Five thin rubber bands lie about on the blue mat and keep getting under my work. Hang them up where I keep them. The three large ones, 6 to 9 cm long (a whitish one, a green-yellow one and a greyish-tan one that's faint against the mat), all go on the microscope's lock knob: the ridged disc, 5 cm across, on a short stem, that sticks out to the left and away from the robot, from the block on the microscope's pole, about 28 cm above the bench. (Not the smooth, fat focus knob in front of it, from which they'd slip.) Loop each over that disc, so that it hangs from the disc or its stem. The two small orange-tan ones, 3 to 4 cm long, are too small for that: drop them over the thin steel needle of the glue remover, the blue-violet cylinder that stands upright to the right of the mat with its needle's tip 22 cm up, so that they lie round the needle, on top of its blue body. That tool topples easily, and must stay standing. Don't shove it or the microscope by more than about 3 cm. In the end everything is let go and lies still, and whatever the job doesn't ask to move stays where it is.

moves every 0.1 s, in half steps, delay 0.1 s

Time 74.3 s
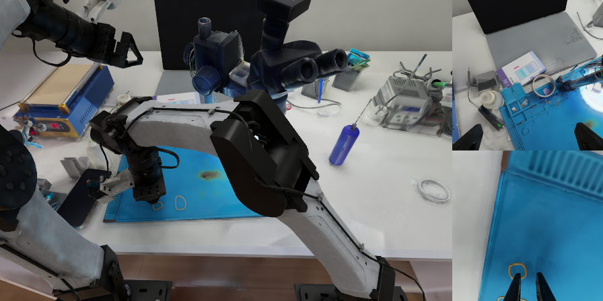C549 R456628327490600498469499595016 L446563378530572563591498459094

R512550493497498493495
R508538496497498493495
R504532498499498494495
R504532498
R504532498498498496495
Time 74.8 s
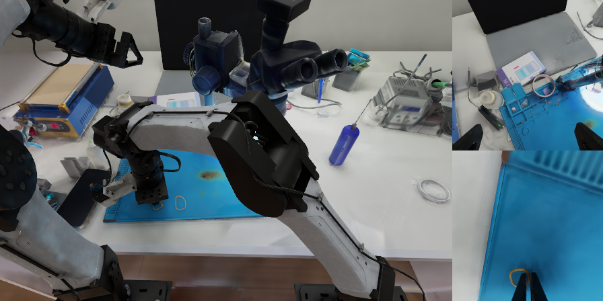C549 R457631326491600498469499595006 L446563378530572563591498459094

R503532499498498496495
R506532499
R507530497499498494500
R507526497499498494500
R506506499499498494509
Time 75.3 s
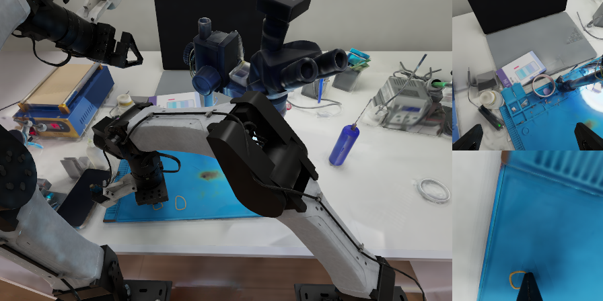C549 R457631326491600498468499595000 L446563378530572563591498459094

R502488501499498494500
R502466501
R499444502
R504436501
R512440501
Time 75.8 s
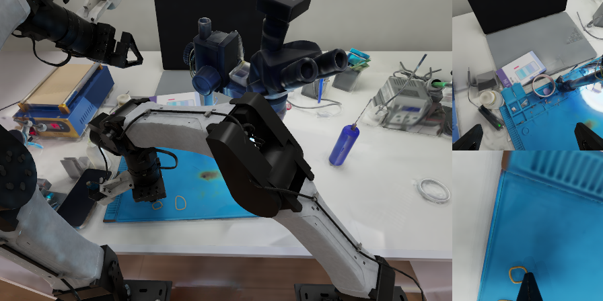C549 R456628327492600498468500595000 L446563378530572563591498459094

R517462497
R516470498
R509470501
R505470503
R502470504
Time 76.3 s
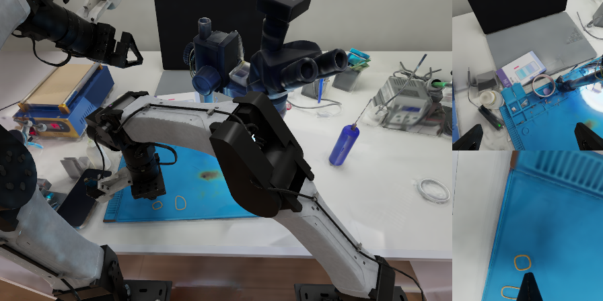C549 R457625326494600496467502595000 L446563378530572563591498459094

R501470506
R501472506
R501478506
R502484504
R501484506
